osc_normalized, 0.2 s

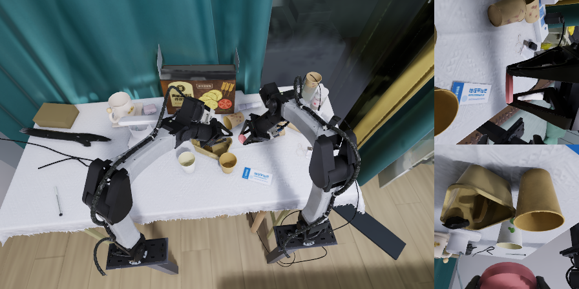R 341 -122 171, 1 61 -79, -99 -11 -10, 41. L 327 -52 214, 14 -79 -59, 0 -60 80, 34. Camera -146 13 914, 53 -3 -84, -10 -100 -2

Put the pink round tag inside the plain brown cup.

[0.000, 0.000, 0.000, 0.000, 0.000, 0.000, 0.22, 0.018, -0.094, -0.058, -0.010, -0.011, 0.005, 0.31]
